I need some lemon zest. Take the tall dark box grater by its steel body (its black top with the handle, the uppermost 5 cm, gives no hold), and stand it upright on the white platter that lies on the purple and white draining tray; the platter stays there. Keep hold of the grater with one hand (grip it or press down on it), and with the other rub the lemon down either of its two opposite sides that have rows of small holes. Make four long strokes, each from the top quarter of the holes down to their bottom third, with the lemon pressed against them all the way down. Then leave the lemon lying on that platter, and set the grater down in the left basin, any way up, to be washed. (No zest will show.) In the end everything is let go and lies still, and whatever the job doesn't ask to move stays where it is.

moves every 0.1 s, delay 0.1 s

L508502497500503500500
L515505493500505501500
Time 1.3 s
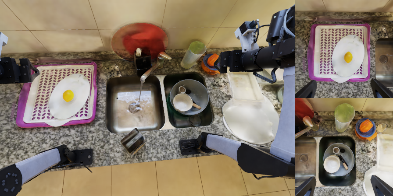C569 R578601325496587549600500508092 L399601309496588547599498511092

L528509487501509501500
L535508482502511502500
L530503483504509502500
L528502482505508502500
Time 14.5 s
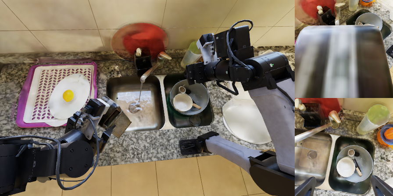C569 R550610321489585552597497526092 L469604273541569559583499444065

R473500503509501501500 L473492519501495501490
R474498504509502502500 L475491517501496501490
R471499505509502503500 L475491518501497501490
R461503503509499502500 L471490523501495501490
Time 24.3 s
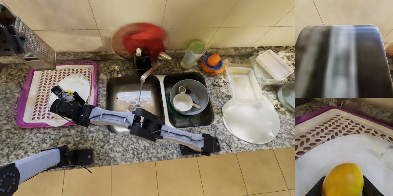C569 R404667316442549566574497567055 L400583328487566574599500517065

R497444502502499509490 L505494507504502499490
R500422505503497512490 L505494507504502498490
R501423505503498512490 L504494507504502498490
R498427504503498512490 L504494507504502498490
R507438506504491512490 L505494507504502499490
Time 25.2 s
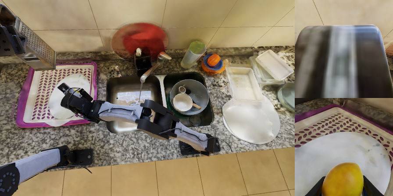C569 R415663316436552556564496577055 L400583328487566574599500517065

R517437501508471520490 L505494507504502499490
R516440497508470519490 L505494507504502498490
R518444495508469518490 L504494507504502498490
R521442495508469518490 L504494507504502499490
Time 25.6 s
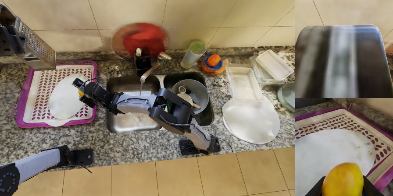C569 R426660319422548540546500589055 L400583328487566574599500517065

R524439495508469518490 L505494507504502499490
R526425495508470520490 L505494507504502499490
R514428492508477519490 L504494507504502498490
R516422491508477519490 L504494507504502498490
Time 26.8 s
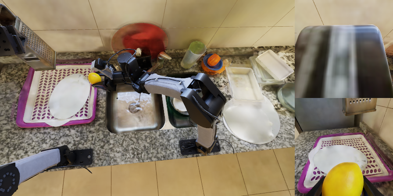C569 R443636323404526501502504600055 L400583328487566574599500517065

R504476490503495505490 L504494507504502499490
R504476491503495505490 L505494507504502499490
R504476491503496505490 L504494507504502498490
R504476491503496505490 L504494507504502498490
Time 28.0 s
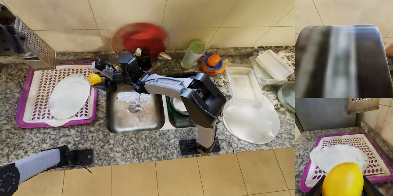C569 R443636322404526499500504600055 L400583329487565575599500517065

R503476493503496504490 L504495506504502498490
R503482494502497504490 L505495506503502498490
R503485495502497503490 L504495506503502498490
R502485495502497503490 L504496506503502499490
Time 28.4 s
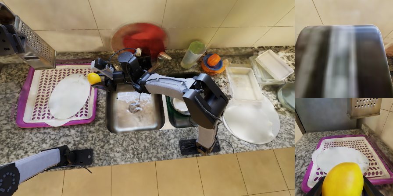C569 R443633321403525498499503600055 L400583329487565575599500517065

R502485495502497503490 L504496505503502499490
R502485495502498503490 L504495505503502498490
R502485495502498503490 L504496505503502498490
R502485495502498503490 L504496505503502499490
R503485496502498503490 L504496505503502499490
R501486497502498503490 L505503503503502498490
R498487497502497503490 L506510500502502498490
R494490498501497503490 L508525495501502498490
R491491499501497503490 L510533489500503498490
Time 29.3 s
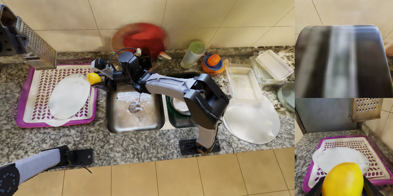C569 R444632321403524498499503600055 L400586329487566574599500517065

R492491500502497503490 L508522490502502498490
R488492501501497504490 L509519491504502498490
R486497501501496503490 L510521493505502498490
R485499501501496503490 L510524492504502498490
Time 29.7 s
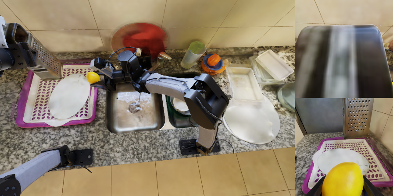C569 R443630321403523498498502600055 L401597325488569572599500517065

R483504501500496502490 L511528491503502498490
R482507500500496502490 L510529492503502498490
R483506499500496502490 L509526493503502498490
R483506499500496502490 L509528491503502498490
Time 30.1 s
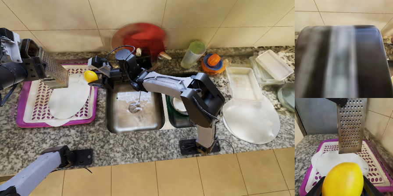C569 R440631322402522496497502600055 L403608321489571570599499516065

R482504500500496503490 L509530491503502498490
R483503500500496503490 L509527492503502498490
R482505500500496503490 L509528492502502498490
R481505500500495503490 L510529493503501498490
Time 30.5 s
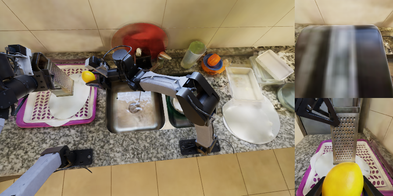C569 R437632323402521495495501600055 L404619317490572569599499515065

R479505501500495503490 L509528495503501498490
R478505500499495503490 L507524497503501498490
R479506500499495503490 L503517501504500499490
R479507499499495503490 L502515503504500499490
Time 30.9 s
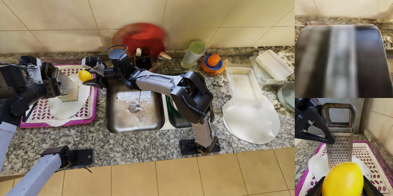C569 R433632324402520493493501600055 L406628314492573568599498514065

R480508499499495503490 L503513502504500499490
R480509499498496503490 L503512502504500499490
R482508499498496502490 L503515496500500499490
R483506499499496502490 L504519491496501499490
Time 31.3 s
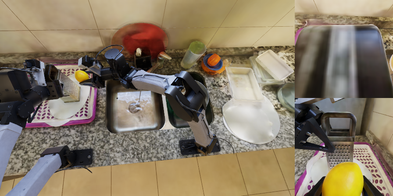C569 R429634324402519490490501600055 L406633315492572569599497515065

R487504498499497502490 L504519490495501499490
R489505498499497502490 L504524486492501498490
R491508497498497501490 L505528483490501498490
R491508498498497501490 L505531480488501498490
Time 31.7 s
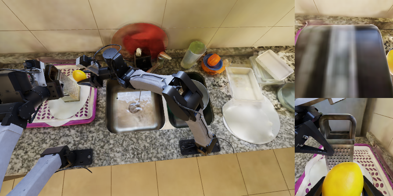C569 R427633325402517489489500599055 L406633315492572569599497515065

R491507498498497501490 L505534478487501498490
R491506498499497501490 L506536476485501497490
R491507497499497501490 L506538475484501497490
R491508497498498501490 L506540473483501497490
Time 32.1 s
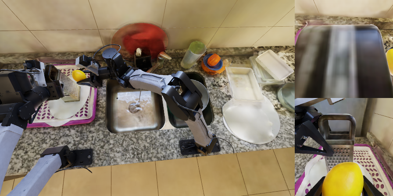C569 R426633325402517489489500599055 L406633315492571570599497514065

R491509497498498501490 L506543471481501497490
R491509497 L506544470481500497490
R491508498 L506544470481501497490
R492507498 L506544470481501497490
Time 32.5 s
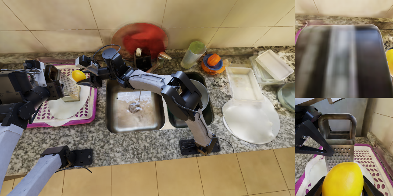C569 R426634324402517489489501599055 L406633315492571570599497514065

R492506498 L506544471481501497490
R492506498 L506544471481501497490
R492505498 L506544471481501497490
R492505498 L506544471481501497490
R493505498 L506544471481501497490
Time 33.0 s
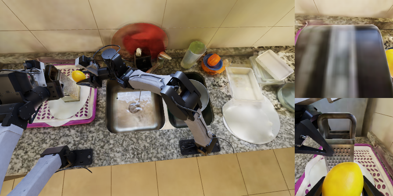C569 R426634324402517488488501599055 L406633315492571570599497514065

R495502499 L506543471481501497490
R495501499 L506541472481500497490
R495501499 L506542472481500497490
R495501499 L506542472481501497490
R495501499 L506541472481500497490
R495501499 L506541472481500497490
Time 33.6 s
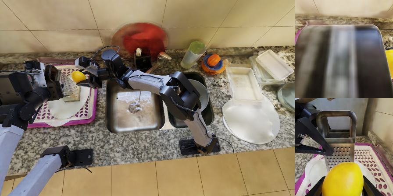C569 R425635324402517488488502599055 L406633315492571570599497514065

R496501499 L506542472481500497490
R498501499 L506541472481500497490
L505541472481500497490
L505541472481500497490
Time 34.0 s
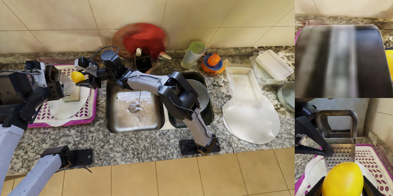C569 R424636324402516487487502599055 L406633315492571570599498514065

L505541472481500497490
L505541472481500497490
L505541472481500497490
R496500502496500498505 L507540473481501496505
R493501502491501497500 L508539474481502496500
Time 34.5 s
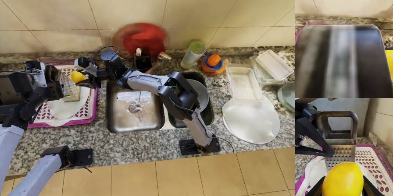C569 R424635324402516487487502599055 L406633315492571570599498514065

R489501501492501497500 L511539474482503494500
R487505498492501496500 L515538474482505493500
R483513493494500494500 L521538474482508491500
R481518490494500493500 L527537474482510490500
